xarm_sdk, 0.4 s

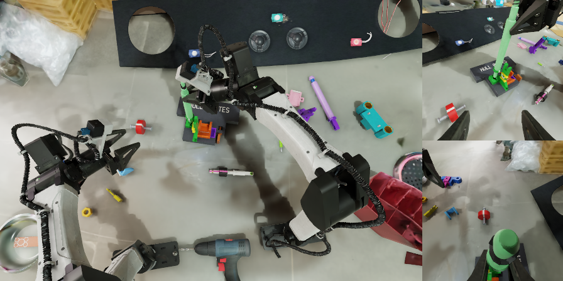R 415 35 241, 27 82 -50, 95 -31 1, 22. L 319 207 217, 54 -76 -36, -77 -62 16, 59. Camera 87 17 829, 30 -5 -95, -15 -99 0
right.set_servo_cartesian([414.5, 34.7, 240.6, 179.0, -59.9, 72.6])
right.set_gripper_position(196)
left.set_servo_cartesian([319.5, 207.1, 216.7, 156.3, -66.7, -28.9])
left.set_gripper_position(532)

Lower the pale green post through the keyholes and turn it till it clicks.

right.set_gripper_position(0)
left.set_servo_cartesian([322.5, 209.9, 224.7, 179.4, -69.8, -51.5])
left.set_gripper_position(538)
